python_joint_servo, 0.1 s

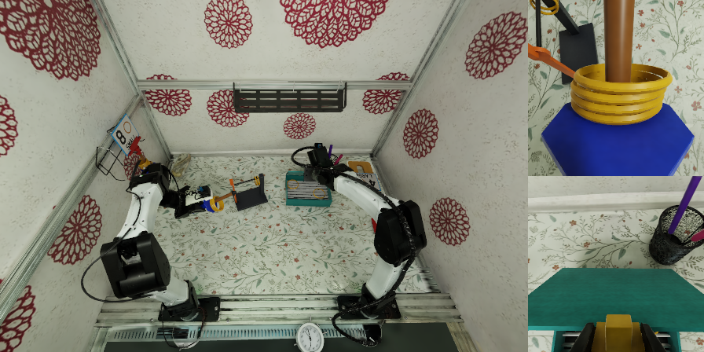R joints 22 105 84 -31 17 19, 472 -161 187, 70 -4 -71, -5 -100 0, 34. L joints 15 88 74 -71 38 95, 299 279 195, 24 -56 -79, -97 -17 -17, 19. Camera -127 54 885, 64 -1 -77, -1 -100 0
right.servo_j([0.377, 1.829, 1.475, -0.533, 0.294, 0.340])
right.gripper.move(0.034)
left.servo_j([0.258, 1.528, 1.296, -1.235, 0.657, 1.663])
left.gripper.move(0.019)

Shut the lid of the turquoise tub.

right.servo_j([0.411, 1.760, 1.309, -0.523, 0.293, 0.395])
right.gripper.move(0.030)
left.gripper.move(0.000)
